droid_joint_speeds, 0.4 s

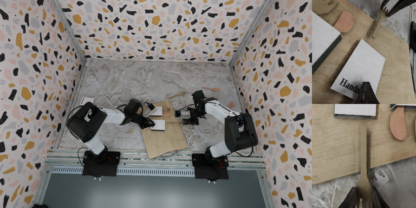R joints 16 86 45 -44 -25 -76, 220 -170 41, -3 43 -90, 100 4 -1, 24. L joints -36 94 32 8 41 -1, 197 22 40, -3 -80 -60, -75 -38 54, 0. Camera -190 14 960, 50 -1 -87, 2 -100 2

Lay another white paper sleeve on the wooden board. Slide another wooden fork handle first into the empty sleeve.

[0.00, 0.00, 0.00, 0.00, 0.00, 0.00, 0.89, -0.01, -0.01, -0.01, 0.00, -0.01, -0.01, 1.00]
